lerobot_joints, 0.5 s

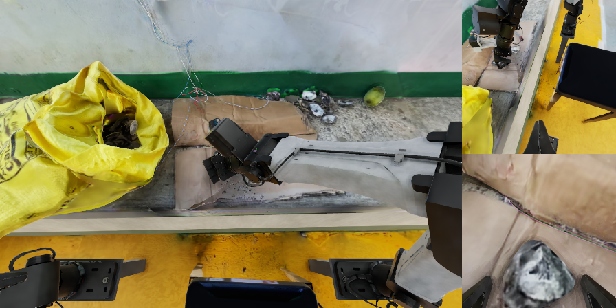R joints 54 117 73 -17 7 21, 298 8 19, 38 31 -87, 52 -85 -7, 93. L joints -73 27 66 -78 1 1, 36 235 292, 21 -75 -63, -96 -27 0, 0. Camera 68 -5 547, 43 -1 -90, 0 -100 1
{"right_j1.pos": 53.7, "right_j2.pos": 117.1, "right_j3.pos": 72.9, "right_j4.pos": -17.3, "right_j5.pos": 7.2, "right_j6.pos": 20.9, "right_grip.pos": 98, "left_j1.pos": -72.5, "left_j2.pos": 27.5, "left_j3.pos": 65.7, "left_j4.pos": -77.5, "left_j5.pos": 1.3, "left_j6.pos": 1.1, "left_grip.pos": 0}

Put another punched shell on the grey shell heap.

{"right_j1.pos": 53.7, "right_j2.pos": 117.4, "right_j3.pos": 72.9, "right_j4.pos": -16.9, "right_j5.pos": 8.6, "right_j6.pos": 21.3, "right_grip.pos": 99, "left_j1.pos": -72.5, "left_j2.pos": 27.5, "left_j3.pos": 65.7, "left_j4.pos": -77.5, "left_j5.pos": 1.3, "left_j6.pos": 1.1, "left_grip.pos": 0}
